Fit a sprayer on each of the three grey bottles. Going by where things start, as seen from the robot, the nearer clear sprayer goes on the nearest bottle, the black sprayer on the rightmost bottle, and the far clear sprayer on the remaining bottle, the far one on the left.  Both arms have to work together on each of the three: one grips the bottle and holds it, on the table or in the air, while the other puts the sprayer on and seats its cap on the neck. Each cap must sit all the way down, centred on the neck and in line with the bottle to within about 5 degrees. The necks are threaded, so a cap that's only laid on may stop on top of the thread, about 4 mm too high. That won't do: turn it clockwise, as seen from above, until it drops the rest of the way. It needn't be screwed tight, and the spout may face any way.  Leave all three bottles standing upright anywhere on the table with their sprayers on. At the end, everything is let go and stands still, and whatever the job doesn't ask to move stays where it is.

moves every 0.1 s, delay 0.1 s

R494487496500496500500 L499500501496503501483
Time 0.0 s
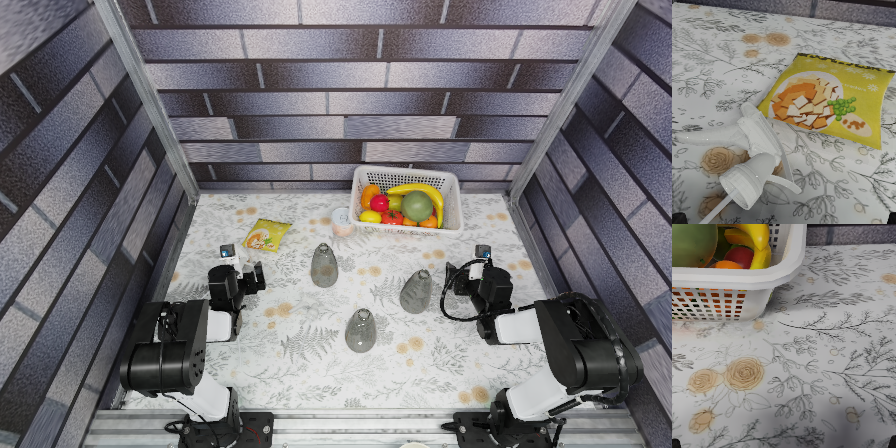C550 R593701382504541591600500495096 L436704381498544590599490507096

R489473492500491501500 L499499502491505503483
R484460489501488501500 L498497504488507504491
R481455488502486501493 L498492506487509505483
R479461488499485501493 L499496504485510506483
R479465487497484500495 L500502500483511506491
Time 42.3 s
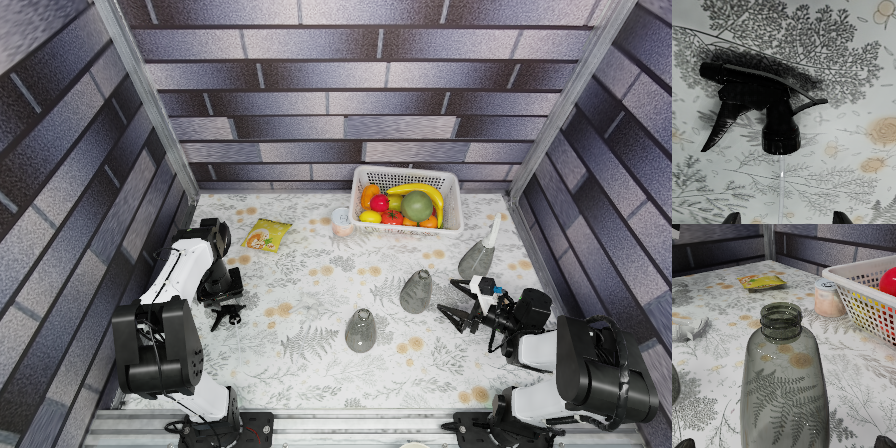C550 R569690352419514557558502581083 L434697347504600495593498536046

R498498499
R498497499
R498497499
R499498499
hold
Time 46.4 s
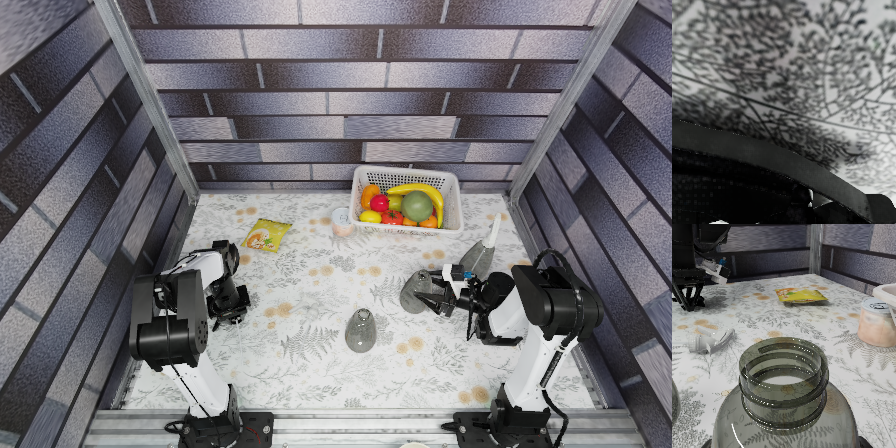C550 R554694362408507539539501592061 L434720346505599488592500539031

R501501500499500500460
R497482496 L501478501501501499490
R494464491 L502455502503502499490
R487445481 L509438499508505497490
R481441472 L515430496514507496490
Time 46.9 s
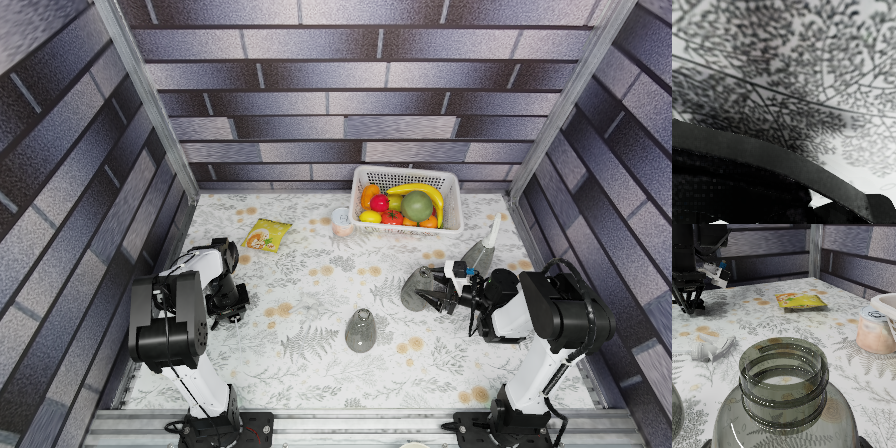C550 R554687361408507539539499592061 L434715346506599489592499539031

R476448465495501500490 L523433486515510494490
R476456464490502500490 L528439482515513493490
R477459465488503500490 L531443482517515493490
R477459468487504500490 L532443483519515493490
R477457472488505499490 L533443483521516492490
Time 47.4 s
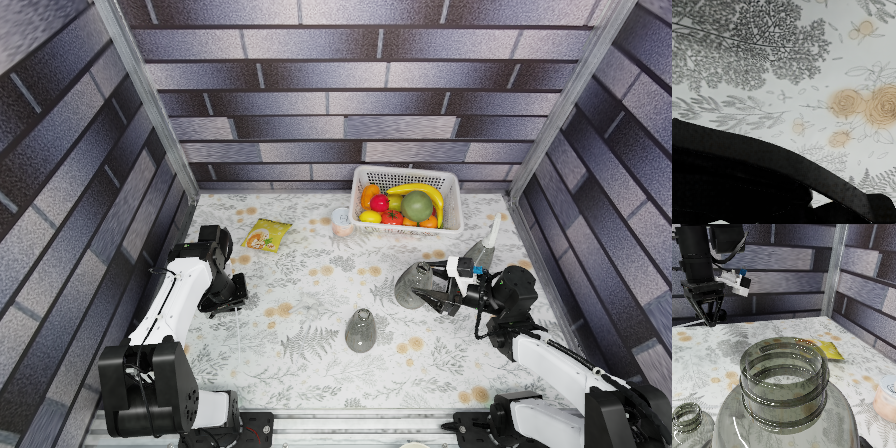C550 R543657345407503537536492593061 L443689342512598513595485526031

R476457472489506499490 L533442484522516492490
R476470475490507498490 L530446486521515492490
R476481479491507498490 L528450488519514493490
R480491486492508498490 L524458491516512494490
R478494487494509499490 L523459491516512494490
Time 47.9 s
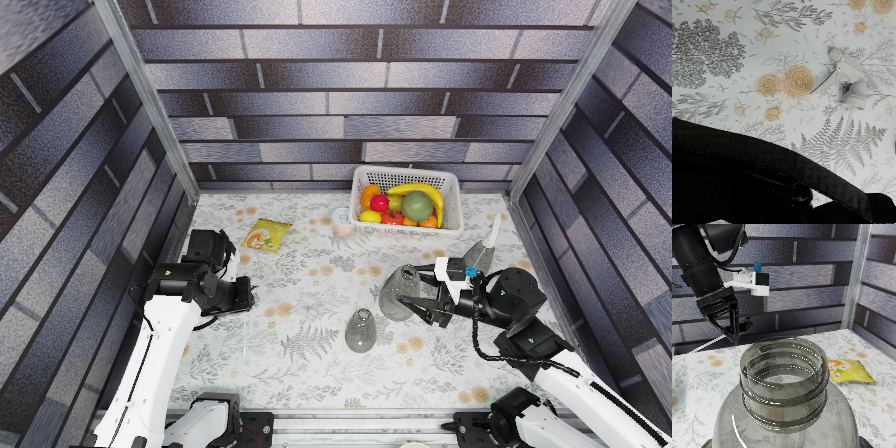C550 R530644332407508535535499594061 L454671335524591533596473505031

R475491485498510500490 L523457491517511494490
R475488485501509502490 L522457491518511495490
R478491486502511503490 L524455491519511494490
R479496487502513504490 L524455491519510494490
R481497486503513505490 L522456492518509493490
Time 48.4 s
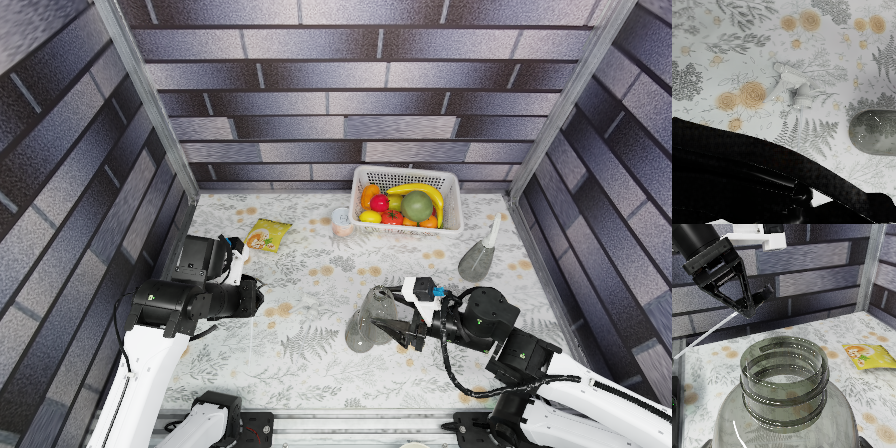C550 R517647321408514537537500593061 L462658331535583544594468486031

R491494496503512506490 L523454493519508493490
R501491507503511507490 L523453494521508493490
R506486511502509508490 L522455496520507493490
R504485506502505508490 L521453499522506492490
R503486503502503507490 L523451501523506492490
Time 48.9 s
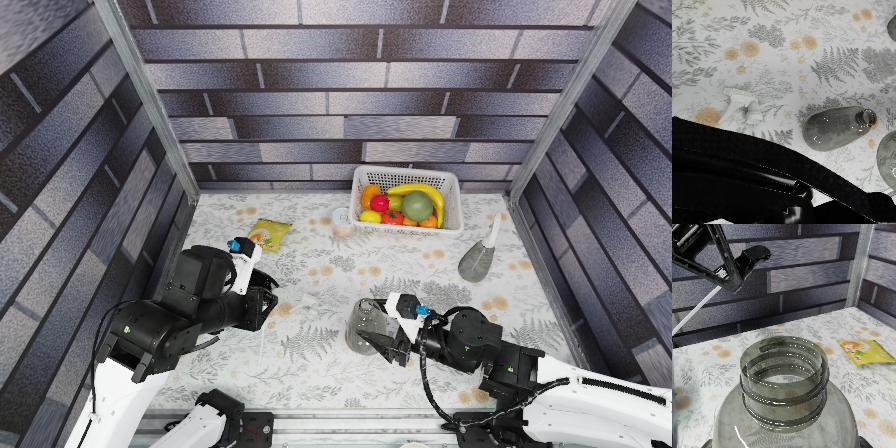C550 R514649319412514545545498589061 L471646325547572551588465468031

R502487501502502506490 L521453501522505492490
R502489500501501505490 L521449502523504490490
R502491499501500504490 L522446502524503489490
R502494499 L520449502523503489490
R501497499 L521446502523503488490
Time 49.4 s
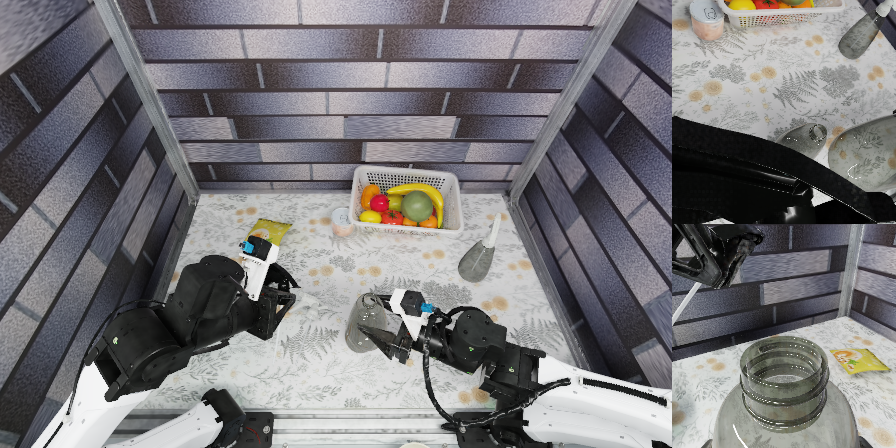C550 R515646320412509547547499588061 L483636321559560555580469448031

L520443503524502487490
R499502499 L519445501522503487490
R499502499 L521444501522503487490
R499502499 L523443501523504487490
R499502499 L521447501521504488490
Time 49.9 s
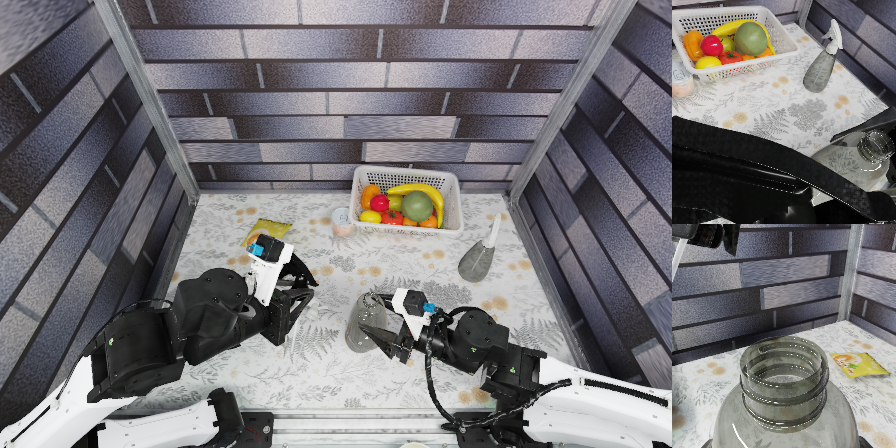C550 R515645320412508547547499588061 L492624319568544559572475435031

L521445500522505487490
L522441498523506486490
L520443496521506486490
L522441495521507486490
L523439495522507486490
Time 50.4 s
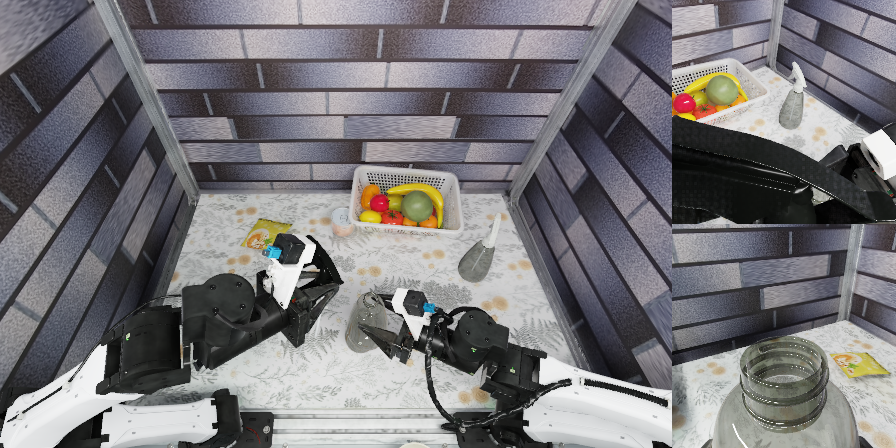C550 R515645320412508547547499588061 L501615318576530558564483425031

L519443495520506487490
L519445495519506486490
L516448496518506486490
L515449496517506486490
L511454495514506488490
